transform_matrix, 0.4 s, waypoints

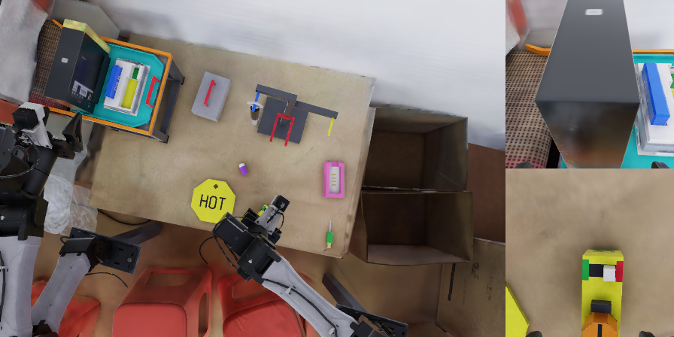R 211 -12 82, 29 -1 -96, -34 -93 -10, 56. L 331 485 259, 91 11 -39, 10 -99 -4, 69. Camera 290 26 1010, 6 2 -100, 28 -96 0
right matrix: 0.892 -0.343 0.293 0.211 -0.357 -0.934 -0.008 -0.012 0.276 -0.098 -0.956 0.082; gripper: 0.056
left matrix: 0.394 0.101 0.914 0.331 0.002 -0.994 0.109 0.485 0.919 -0.042 -0.392 0.259; gripper: 0.069

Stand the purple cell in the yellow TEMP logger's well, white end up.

right matrix: 0.947 -0.049 0.316 0.235 -0.089 -0.990 0.112 0.013 0.307 -0.135 -0.942 0.115; gripper: 0.042
left matrix: 0.394 0.101 0.914 0.331 0.002 -0.994 0.109 0.485 0.919 -0.041 -0.392 0.259; gripper: 0.070
